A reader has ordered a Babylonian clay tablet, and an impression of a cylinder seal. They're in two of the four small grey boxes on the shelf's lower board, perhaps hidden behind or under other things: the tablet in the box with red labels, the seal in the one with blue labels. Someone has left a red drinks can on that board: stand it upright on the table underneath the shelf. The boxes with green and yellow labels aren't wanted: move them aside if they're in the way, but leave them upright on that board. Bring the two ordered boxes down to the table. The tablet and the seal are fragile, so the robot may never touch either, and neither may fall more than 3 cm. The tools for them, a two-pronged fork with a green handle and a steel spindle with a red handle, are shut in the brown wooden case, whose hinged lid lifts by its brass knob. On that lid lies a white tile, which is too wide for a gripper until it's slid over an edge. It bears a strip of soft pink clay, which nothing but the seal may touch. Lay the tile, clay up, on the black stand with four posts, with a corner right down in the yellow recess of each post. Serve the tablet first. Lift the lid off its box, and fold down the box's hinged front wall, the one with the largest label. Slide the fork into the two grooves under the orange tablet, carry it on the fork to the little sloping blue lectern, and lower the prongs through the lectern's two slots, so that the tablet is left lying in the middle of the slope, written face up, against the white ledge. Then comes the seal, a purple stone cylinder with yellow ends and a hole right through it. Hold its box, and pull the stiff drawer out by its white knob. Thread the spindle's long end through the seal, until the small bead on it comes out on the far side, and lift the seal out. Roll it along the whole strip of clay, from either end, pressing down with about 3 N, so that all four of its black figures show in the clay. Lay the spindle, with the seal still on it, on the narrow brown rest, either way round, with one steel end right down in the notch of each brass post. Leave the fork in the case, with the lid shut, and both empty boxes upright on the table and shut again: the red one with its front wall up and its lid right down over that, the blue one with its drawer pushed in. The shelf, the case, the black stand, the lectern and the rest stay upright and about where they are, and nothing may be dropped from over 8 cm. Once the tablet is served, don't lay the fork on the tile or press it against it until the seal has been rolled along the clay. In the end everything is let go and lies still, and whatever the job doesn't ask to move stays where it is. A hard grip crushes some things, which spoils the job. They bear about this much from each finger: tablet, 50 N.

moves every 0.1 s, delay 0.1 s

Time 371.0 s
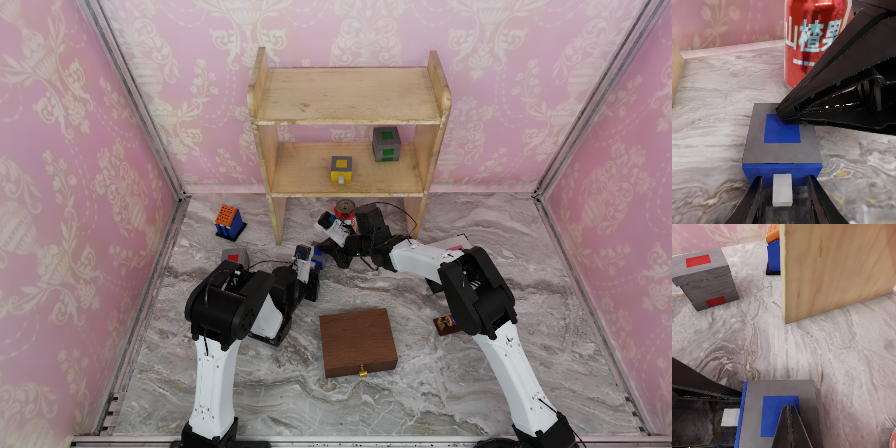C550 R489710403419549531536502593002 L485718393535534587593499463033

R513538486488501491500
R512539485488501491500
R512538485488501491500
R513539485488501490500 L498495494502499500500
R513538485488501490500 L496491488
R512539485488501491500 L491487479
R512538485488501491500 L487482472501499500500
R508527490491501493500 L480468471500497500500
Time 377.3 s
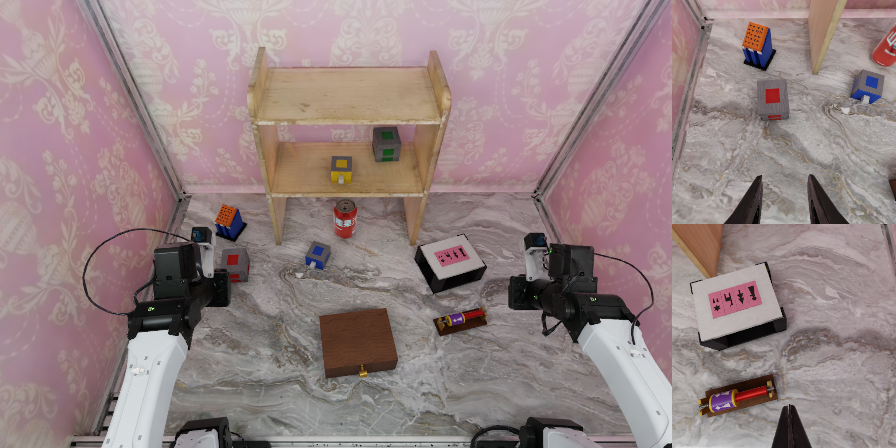C550 R598682356497577564600503500002 L438673357501570571600500499033

R508467503511500498500
R509467503511501498500
R506468504511500499500
R503468505511499499500
R501468505511498499500
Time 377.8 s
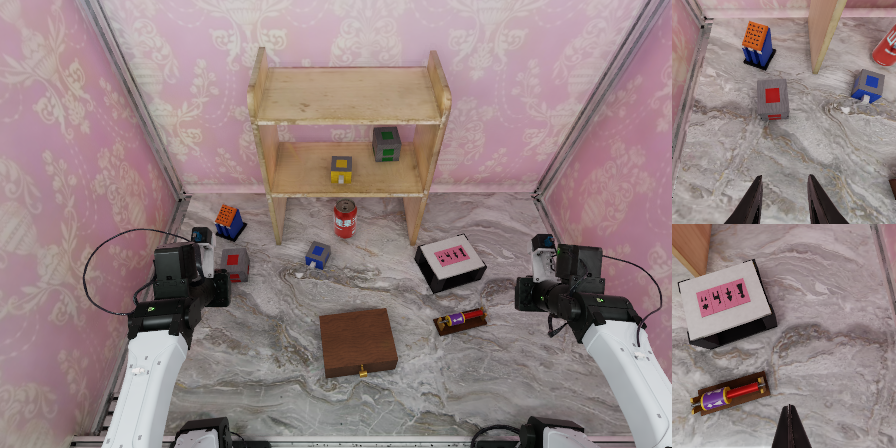C550 R601681354500578563600503497002 L438673357501570571600500499033

R500468506512498499500
R500469506512498499500
R500469506512498499500
R499472507511498499500
R499481506508498499500
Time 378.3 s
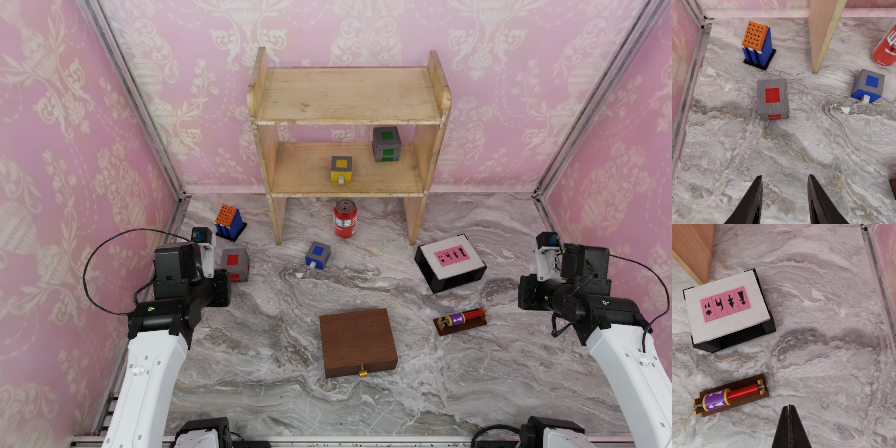C550 R601677354500575567600502497002 L438673357501570571600500499033

R499492505504499500500
R499499503
hold
hold
hold
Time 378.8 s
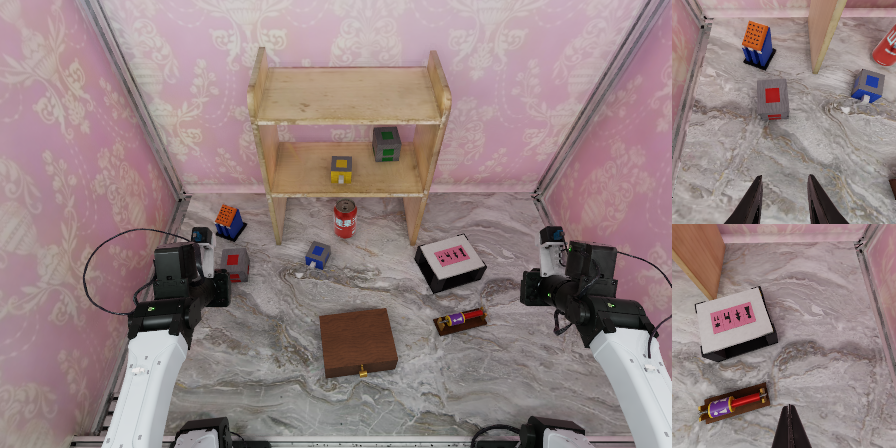C550 R601673356500571571600502499002 L438673357501570571600500499033

hold
R500502500
R500502499
R500502499
R500502499
R500502499
R500502499
R501502499
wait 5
R500502499499500500540 L500500500500500500540
R500501499499500500540 L500500500500500500540
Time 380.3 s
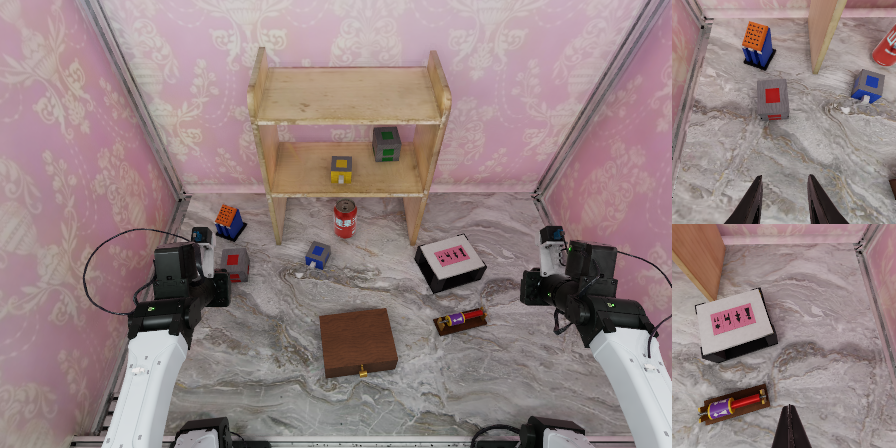C550 R601673356500571571600502499020 L438673357501570571600500499052

R500501499499500500540 L500500500500500500540
R500501499499500500540 L500500500500500500522
R500501499500500500540 L500500500500500500512
R500500500500500500525
R500500500500500500510
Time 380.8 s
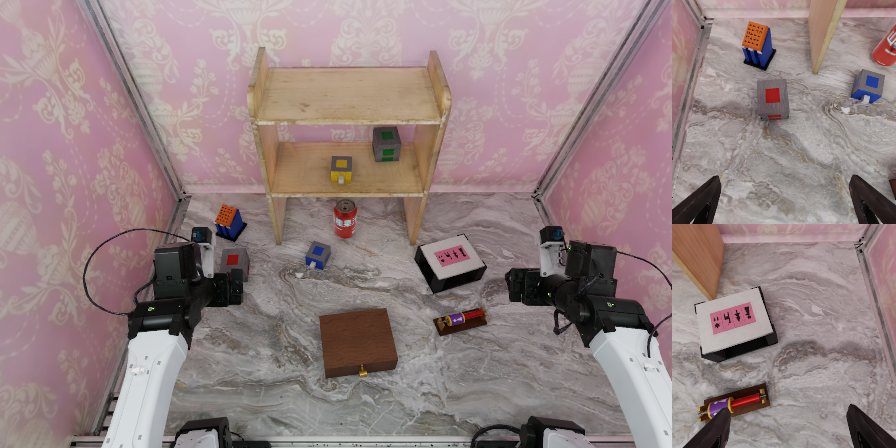C550 R601673356500571571600502499087 L438673357501570571600500499094

hold
hold
hold
hold
hold
